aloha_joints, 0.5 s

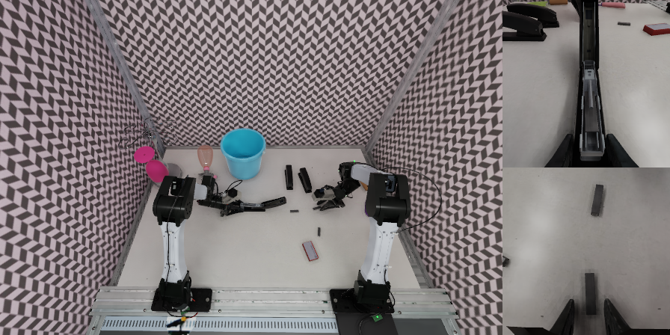R joints -5 128 89 -64 -33 -113, 368 -244 15, -15 56 -81, 97 24 -1, 30. L joints -5 128 66 -16 67 76, 365 115 12, -1 -92 -38, -100 0 2, 31. Camera -120 53 885, 64 2 -77, 1 -100 -2
[-0.087, 2.228, 1.160, -0.283, 1.167, 1.327, 0.34, -0.087, 2.240, 1.550, -1.110, -0.584, -1.971, 0.32]

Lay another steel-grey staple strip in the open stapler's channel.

[-0.087, 2.228, 1.160, -0.283, 1.167, 1.327, 0.20, -0.082, 2.245, 1.548, -1.098, -0.586, -1.967, 0.20]
